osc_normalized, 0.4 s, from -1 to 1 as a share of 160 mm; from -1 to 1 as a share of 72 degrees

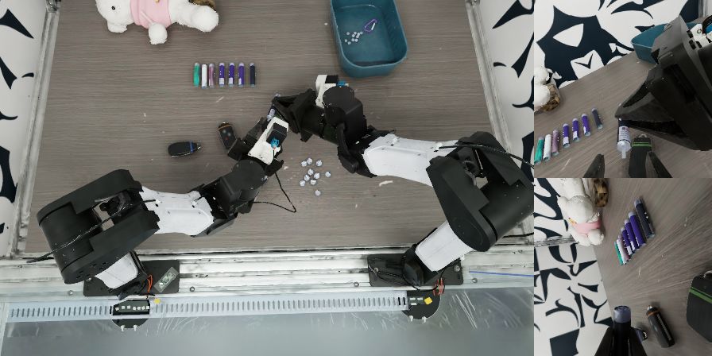R 357 -20 102, 59 70 -40, -29 -28 -92, 11. L 294 7 122, 92 -33 -19, -38 -86 -34, 34. Camera -44 26 861, 29 -2 -96, -3 -100 1

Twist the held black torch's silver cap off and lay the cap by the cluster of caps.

[-0.003, -0.001, 0.000, 0.000, 0.000, 0.000, 1.00, 0.003, -0.001, -0.004, 0.000, 0.000, 0.000, 0.27]
